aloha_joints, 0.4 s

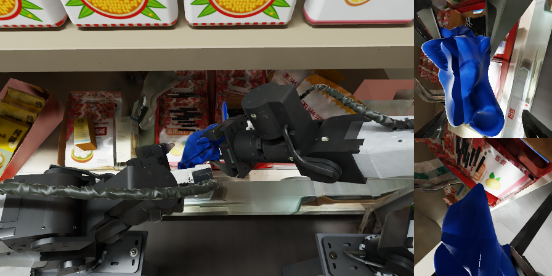R joints 57 80 35 7 -7 108, 190 48 167, 33 72 -62, -59 -35 -72, 53. L joints -76 37 18 -31 -37 23, 145 116 162, 71 -35 -61, -70 -24 -67, 86. Camera -58 46 595, 53 1 -85, 1 -100 -1
[-1.332, 0.637, 0.308, -0.544, -0.645, 0.395, 0.93, 0.993, 1.395, 0.607, 0.118, -0.114, 1.886, 0.57]

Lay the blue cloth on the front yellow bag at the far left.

[-1.373, 0.799, 0.353, -0.340, -0.787, 0.374, 0.79, 0.993, 1.395, 0.607, 0.118, -0.113, 1.886, 0.54]
